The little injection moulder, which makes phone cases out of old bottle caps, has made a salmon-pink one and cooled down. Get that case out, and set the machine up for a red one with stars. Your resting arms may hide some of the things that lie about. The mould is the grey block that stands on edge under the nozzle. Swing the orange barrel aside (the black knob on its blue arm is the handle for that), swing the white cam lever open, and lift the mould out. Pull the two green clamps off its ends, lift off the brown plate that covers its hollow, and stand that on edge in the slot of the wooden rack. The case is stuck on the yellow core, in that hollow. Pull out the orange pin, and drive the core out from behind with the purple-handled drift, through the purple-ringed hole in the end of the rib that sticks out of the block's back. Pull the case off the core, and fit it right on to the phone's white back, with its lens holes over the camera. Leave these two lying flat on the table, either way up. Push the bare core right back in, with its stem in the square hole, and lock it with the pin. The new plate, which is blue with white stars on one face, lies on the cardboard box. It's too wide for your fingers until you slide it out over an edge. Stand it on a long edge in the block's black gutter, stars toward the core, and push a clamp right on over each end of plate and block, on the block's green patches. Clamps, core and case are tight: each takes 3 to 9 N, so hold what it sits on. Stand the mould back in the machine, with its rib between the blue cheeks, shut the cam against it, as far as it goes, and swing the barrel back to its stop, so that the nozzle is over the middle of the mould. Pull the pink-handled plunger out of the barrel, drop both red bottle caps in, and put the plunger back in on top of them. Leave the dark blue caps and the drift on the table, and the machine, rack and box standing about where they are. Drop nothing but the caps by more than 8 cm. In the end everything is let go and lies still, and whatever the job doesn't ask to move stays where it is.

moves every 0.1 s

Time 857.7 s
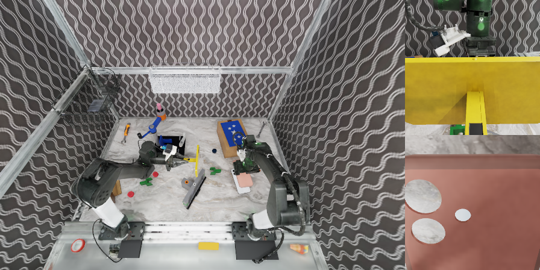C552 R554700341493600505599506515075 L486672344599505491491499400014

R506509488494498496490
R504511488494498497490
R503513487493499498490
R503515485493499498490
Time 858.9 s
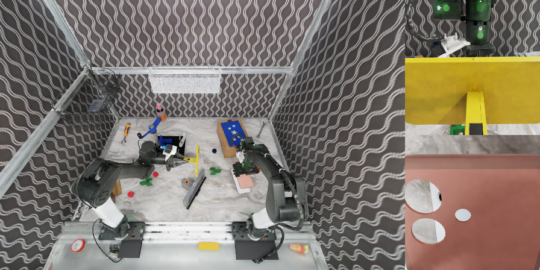C552 R555705340497600503598503517074 L486672344599505491491499400014

R502503488495500500490
R501501492496500500490
R501500496
hold
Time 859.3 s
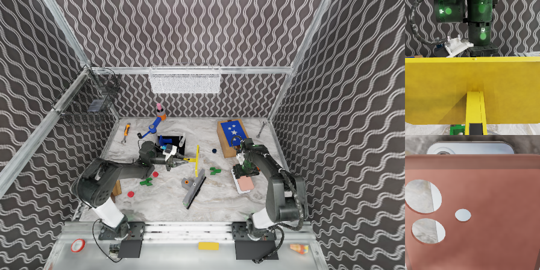C552 R556705338497600499598503518074 L486672344599505491491499400014

hold
R499499502
R499499502
R499499502
R500499502
R500499502
R500499502
R500499502
R500499502
R500499502
R500499502
R500499502
R500499502
R500499502
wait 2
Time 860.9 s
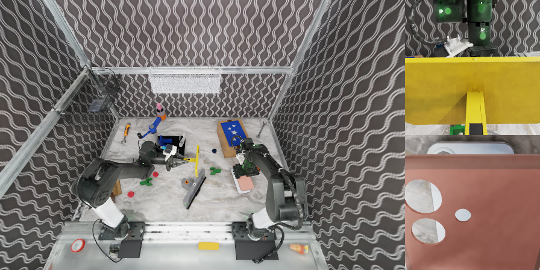C552 R556705338497600499598503518074 L486672344599505491491499400014

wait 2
R502508500503500508490 L503495500504500506490
R503516499506500515490 L506490500508499512490
R505522497507500518490 L505488500509499515490
R501520496507499517490 L504489499509499515490
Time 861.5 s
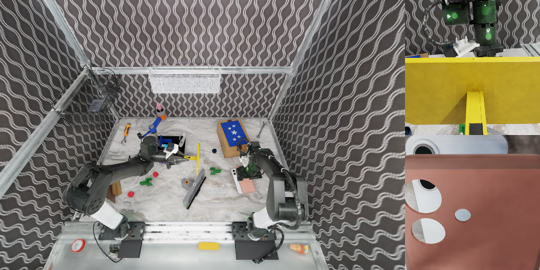C552 R559711336487599499598513514074 L487668346599514494493507400014

R497513501509497515490 L501503496504499515490
R495507504509497512490 L499511495500500513490
R495506502506497508490 L498510495499500512490
R494506501504498506490 L498504495500501510490
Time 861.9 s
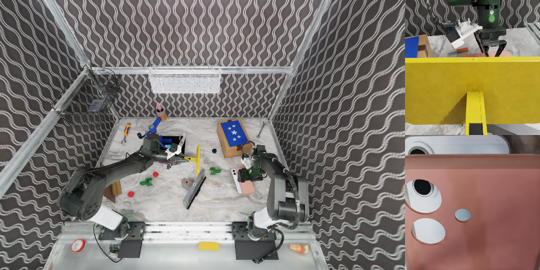C552 R559713337478597504596521517074 L486673345596527496494506400014

R494508499503499504490 L499500495500501510490
R495511496501499504490 L499498494500501509490
R496510495500500504490 L500496494501502507490
R496507496500500503490 L500492494503502509490
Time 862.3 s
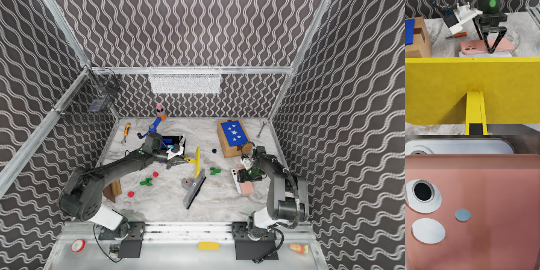C552 R559715337477597506596522518074 L486675345594535496494504400014

R496505496500500503490 L502488495505502512490
R496505496500500503490 L502487495505502509490
R495505495499500503490 L501489494503502506490
R495505494499500503490 L498493493501502503490
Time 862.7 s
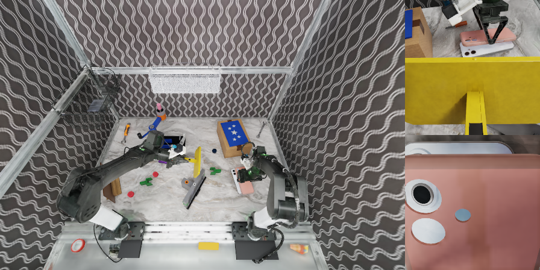C552 R559715337477597507596522518074 L486674345590544497493507400014

R496504495 L500492494
R498502497 L501488496
L502487496
L502487497502502498490
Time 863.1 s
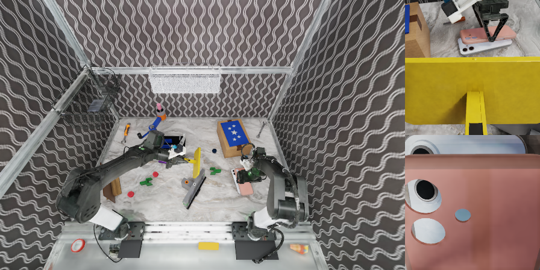C552 R558716336475597506595524518074 L486674345589546497493506400014

L502491497
L502495497
L501498498
L501499498
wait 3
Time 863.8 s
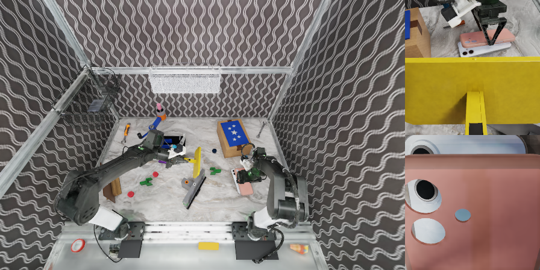C552 R558716336474597506595524518074 L486673344589546496492508401014

hold
hold
hold
R498498507501501498490
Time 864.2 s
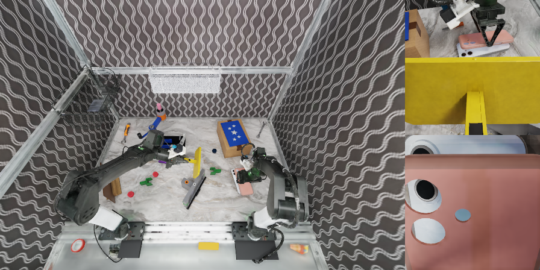C552 R558716336474597506595524518074 L486673344589545496491507401014

R496496514502502496490
R494497517502502495490
R494497520502502495490
R495497520502503494490
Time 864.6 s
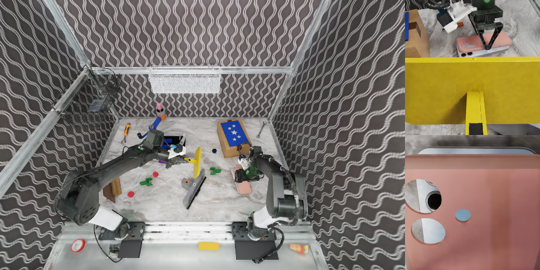C552 R556717338476597505596523518074 L486673344589545496491507401014

R496497519502503494490
R497497516501503493490
R499498515501503492490
R500499514501503491490
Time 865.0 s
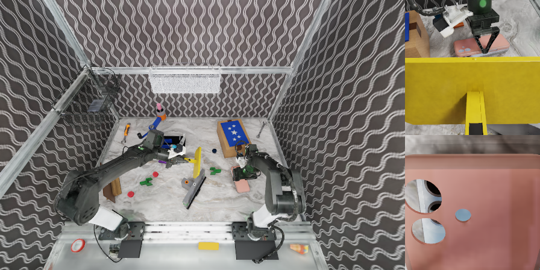C552 R554717340481598504597518518074 L486672344589545496491508401014

R500500512500502490490
R500500509499502490490
R501500506498502490490
R501501504498502491490
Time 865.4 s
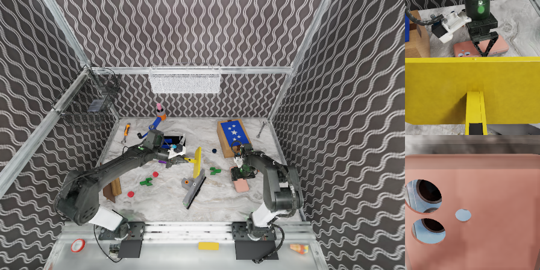C552 R553719341487599501598513518075 L486672344589545496491508401014

R501504503498501492490
R500503504499501492490
R499503506499501492490
R499502504499501493490
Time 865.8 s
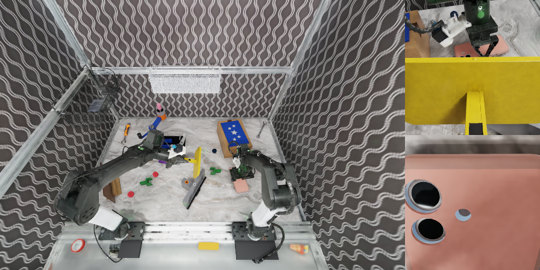C552 R553720340493600499598507519074 L486672344589545496491508401014

R500501505499502495490
R500500505500502497517
R500500505500502498517
R500500504500501498512
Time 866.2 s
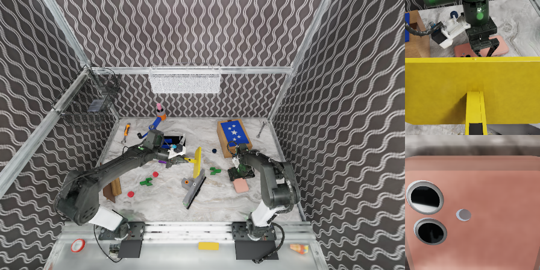C552 R553720341495600498598505519090 L486672344589545496491508401014

R500500504
R500500503
R500500503
R501482504502501498500
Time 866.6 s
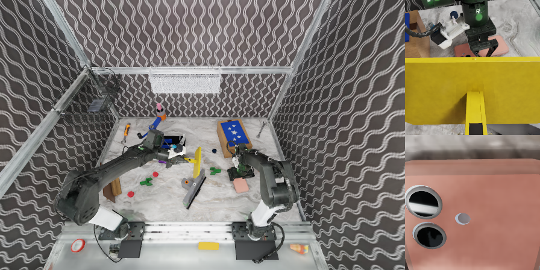C552 R553720341497600498598504517090 L486672344589545496491508401014

R501463505503501497500
R500454501502501499500
R501452493500500501500
R503451487
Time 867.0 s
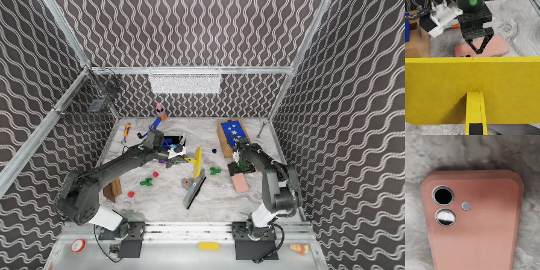C552 R552709344497600501598503517090 L486672344589545496491508401014

R503450485
R502462488
R501475489
R502488488
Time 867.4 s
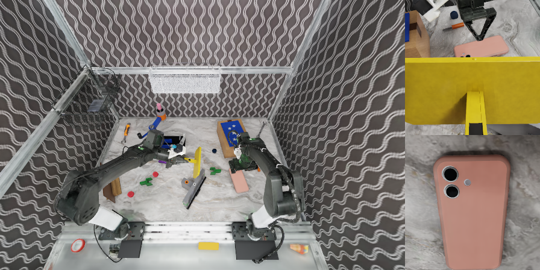C552 R552700343497600499598503517090 L486672344589545496491508401014

R501492491
R501492494
R501492496
R500492497
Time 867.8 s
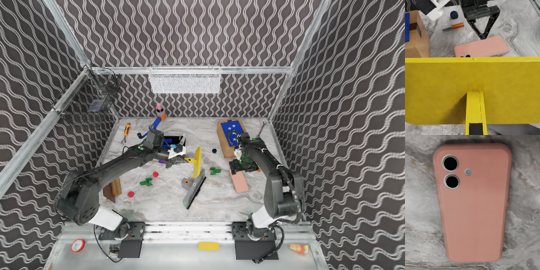C552 R552700341498600497599503517090 L486672344589545496491508401014

R500494499
R500497500
hold
hold
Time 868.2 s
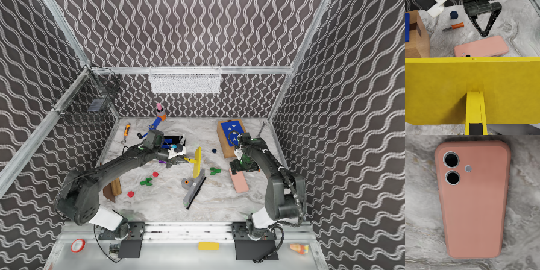C552 R552698341497600498598503517090 L486672344589545496491508401014

hold
hold
R481487504499502504500
R461474508496504508500
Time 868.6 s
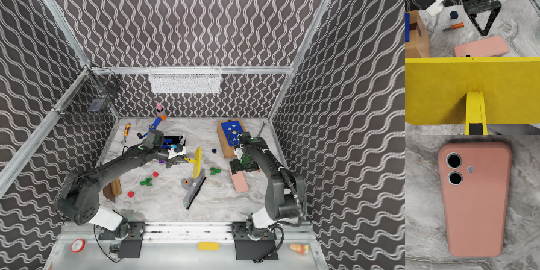C552 R551696342495600499598505517090 L486672344589545496491508401014

R448462511494506510500
R443461507491507511500
R448462500487509510460
R452460496486509509460
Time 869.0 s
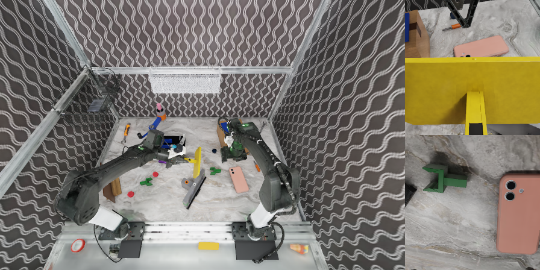C552 R533680349483599499597517516061 L486672344589545496491508401014

R453458497488509510461
R453457498491508510481
R450463499493508512490
R447470502495508514500
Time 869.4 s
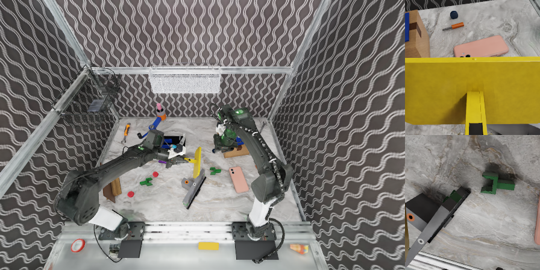C552 R518663352471596500595529511032 L486672344589545496491508401014

R454488501493507512500
R463501502491506509500
R471509503491505506500
R476510504492504504500
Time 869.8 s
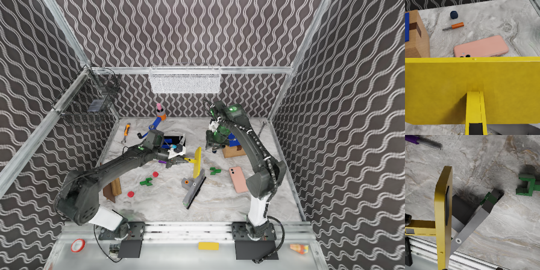C552 R509659353462593499592538507032 L486672344589545496491508401014

R478509503494503504500
R481507503496502503500
R482507503496502503500
R482507505497501503500
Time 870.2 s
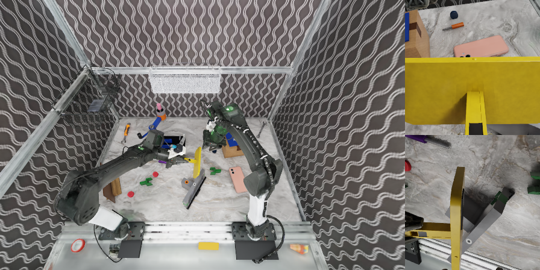C552 R505660353460591496591540504032 L486672344589545496491508401014

R482508506497501503500
R483508506497501503500
R485508505497501502500
R488507505498501502500
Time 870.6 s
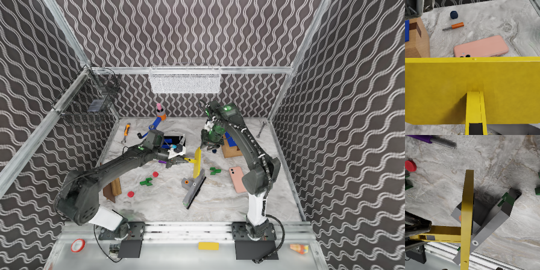C552 R502660354458591495591542503032 L486672344589545496491508401014

R490507504
R491507504
R491507504
R491507504
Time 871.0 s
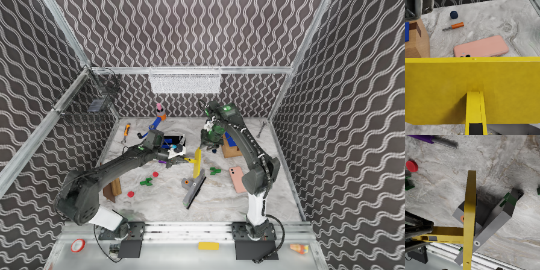C552 R502660354458590495590543503032 L486672344589545496491508401014

R492507504
R494505503
R497502502
hold
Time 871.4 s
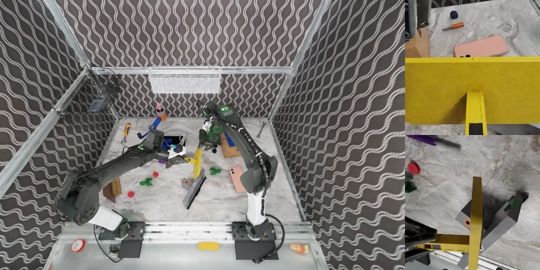C552 R500662355457590494590543502032 L486672344589545496491508401014

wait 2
R498508498496500498500
R496515496492500496500
R494520499491500496500
R493521501492500496500
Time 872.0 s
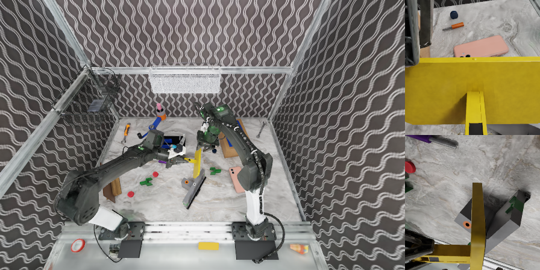C552 R498666355459591490591542500032 L486672344589545496491508401014

R495519500494500497500
R495516499495500497500
R497510498497500498500
R499507498
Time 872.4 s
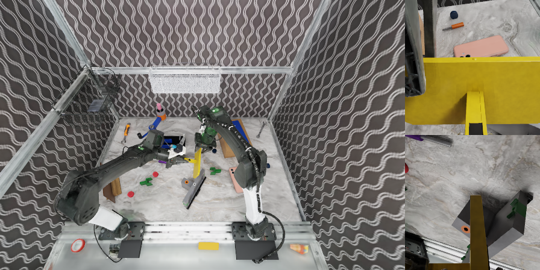C552 R496671356461591485592539498032 L486672344589545496491508401014

R501504499
R503503498
R503503498
R503503498
R503503498498500499473
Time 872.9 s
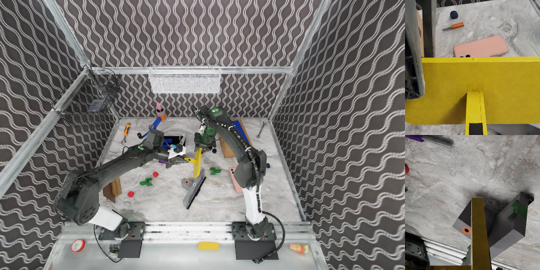C552 R496671356461591485592539498025 L486672344589545496491508401014

R503503498498500499473
R503502498498500499488
R500501497
R500501498
R500501498
R500501498
hold
L500499500501500500529
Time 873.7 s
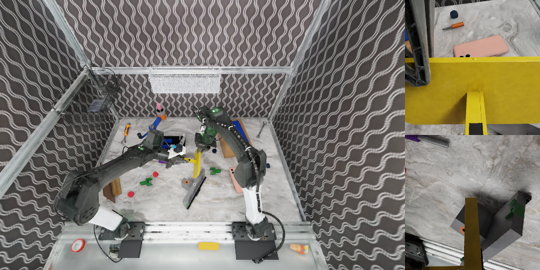C552 R496672356462591485592538497010 L486673344589545496492507401017

L500499500501500500529
L500499500501500500521
hold
R500497500
R500497500
R500498501 L487493502
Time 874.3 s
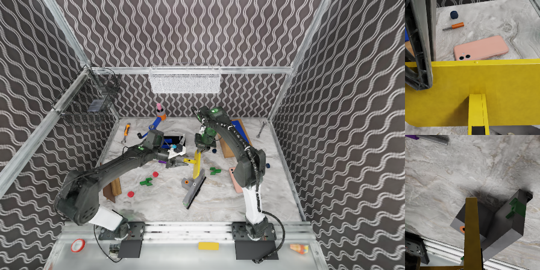C552 R496673356462591483592538497010 L486672344589545496492507401041

R500498500 L473486503500499499500
R500498500 L469483503
R501498500 L472485498499495500500
R501498500 L482491490498493502500
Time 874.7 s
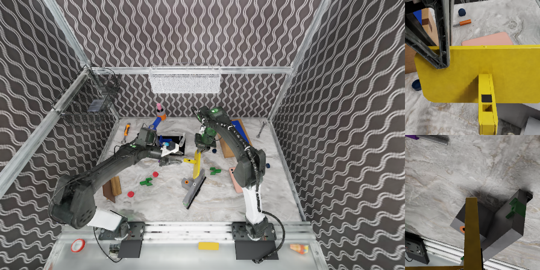C552 R496673356462591483592538497010 L478668345590545500495510401041

R515499503501502498491 L491499483496490503500
R530501508501504497491 L497509484493486504500
R542501511501506495491 L502514488492484504500
R540496512503506496491 L504511495494485504500
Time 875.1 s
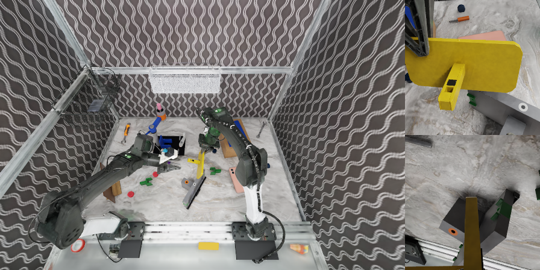C552 R503676357463591482593536492010 L477669337588547506503506400041

R542495509503507495491 L503509499495482503500
R542497503502507494491 L503508499496480503500
R544500501501508493491 L503510497496479504500
R543506493499509491491 L503509498495478504500
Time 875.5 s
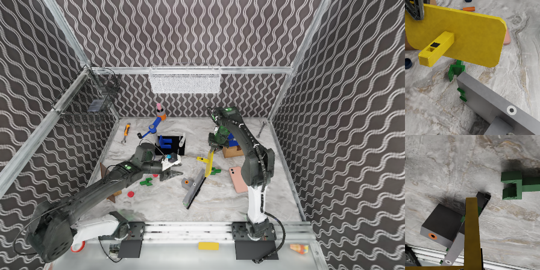C552 R515677358466593483594531484010 L480672332585551515516502401041

R541511486498511490491 L502509500495476504500
R535513482498510490491 L500511500495476504500
R529514479499511490491 L499511500496475504500
R526516479501513491491 L499510502497475503500
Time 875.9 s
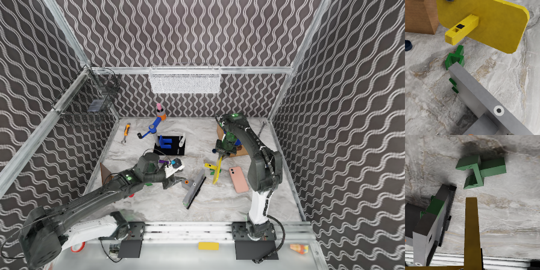C552 R524683350473594479594522475010 L482676326579556525531499405041

R525519475500514490491 L499509502497475503500
R520513485502512492491 L497506507498478502500
R512513485502512492491 L497505506498477502500
R506515481502512492491 L497507504498476503500
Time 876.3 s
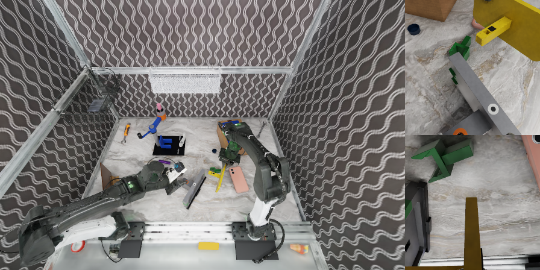C552 R529689341477595478592515465010 L483678323573559535545497411041

R504517475500512492491 L498509499498476503500
R494514474500511492491 L496510500498475504500
R484511476501510493491 L494512501497474504500
R478511475501510493491 L494513501497473505500
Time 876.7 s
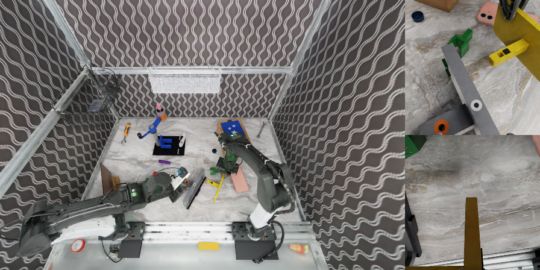C552 R527694332480595477591509459010 L485679319567561542555496417041

R485507484502509495491 L494510505498478504500
R486507489502509495491 L494506506499478504500
R486507492502509496491 L496501506500478502500
R485509490502508496491 L499500503500479502500
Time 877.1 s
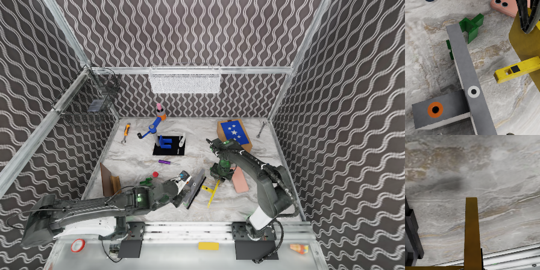C552 R521697325483596477589505455010 L485683316557566549567496426041

R486508489502507496491 L498502503500481502500
R490505494502507497491 L495501507501483502500
R494505500502506498491 L496501506501484503500
R497506504502505498491 L497500504501485503500
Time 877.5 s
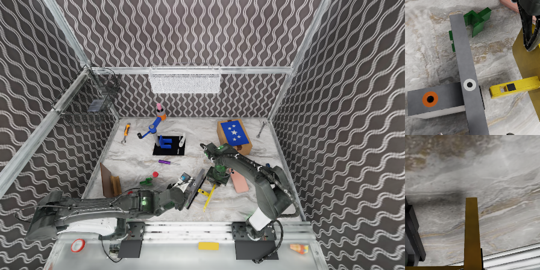C552 R516700322484596477588503453010 L486685313550568553575495434041

R498508504502504498491 L498501503501485503500
R498510503501503498491 L497501503502485503500
R499511503500502498491 L496502504502486503500
R499512503500502497491 L496502503502486503500
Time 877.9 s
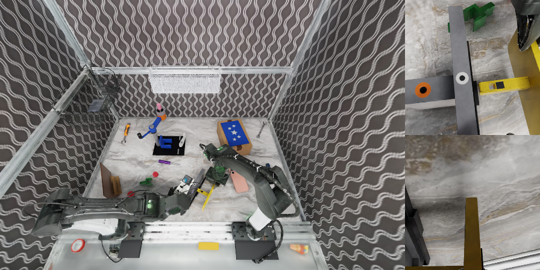C552 R515701322483596478588505452010 L487686311546570555580495440041

R499512503500502497491 L496501505502487503500
R500510502499502497491 L495500507503490503500
R501508502499502497491 L494499509504492503500
R502506502499503497491 L493498509504493503500
